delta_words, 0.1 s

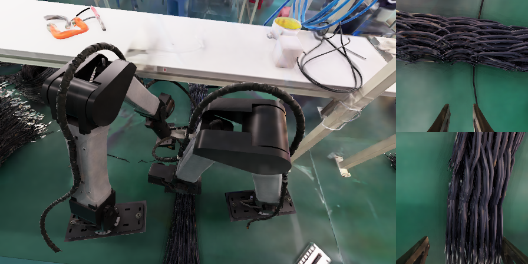R -17 664 181, -3 98 18, 100 3 -3, 85. L -68 644 348, 30 95 -3, -4 -2 -100, 30. Camera 714, 5 84 54, 100 -6 0

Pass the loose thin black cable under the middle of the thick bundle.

R right 14 down 3 near 2 tipnear 1 tipright 2 open 1 L left 1 up 10 near 1 cw 1 open 1
